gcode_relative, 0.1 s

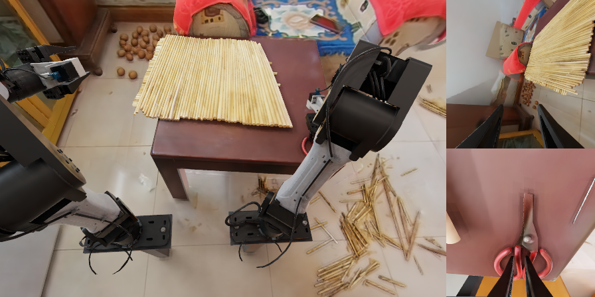R 253 -358 20, -1 1 -100, 2 -100 -1, 18. L 337 267 250, 78 -56 -26, -44 -22 -87, 55. Camera -113 -33 620, 49 -5 -87, -5 -100 3

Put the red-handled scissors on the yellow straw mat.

T1 G91 G1 X0.0 Y0.0 Z-0.8 A0.0 B0.0 C0.0 S18.0
T2 G91 G1 X0.0 Y0.0 Z0.0 A0.0 B0.0 C0.0 S54.6
